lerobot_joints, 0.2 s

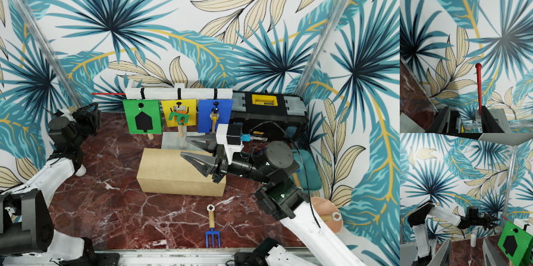R joints 38 52 62 6 -39 7, 169 -47 493, 21 95 21, 97 -22 4, 40. L joints 9 85 53 31 18 -83, 478 318 300, 98 -17 -4, 2 -12 99, 40. Camera -108 -64 896, 62 -2 -78, 0 -100 2
{"right_j1.pos": 37.8, "right_j2.pos": 51.8, "right_j3.pos": 61.9, "right_j4.pos": 6.1, "right_j5.pos": -39.0, "right_j6.pos": 6.7, "right_grip.pos": 42, "left_j1.pos": 8.6, "left_j2.pos": 85.2, "left_j3.pos": 52.9, "left_j4.pos": 31.0, "left_j5.pos": 17.9, "left_j6.pos": -83.0, "left_grip.pos": 42}

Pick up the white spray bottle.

{"right_j1.pos": 37.8, "right_j2.pos": 51.8, "right_j3.pos": 61.9, "right_j4.pos": 6.1, "right_j5.pos": -39.0, "right_j6.pos": 6.7, "right_grip.pos": 42, "left_j1.pos": 15.9, "left_j2.pos": 78.5, "left_j3.pos": 43.6, "left_j4.pos": 34.4, "left_j5.pos": 27.5, "left_j6.pos": -59.7, "left_grip.pos": 53}
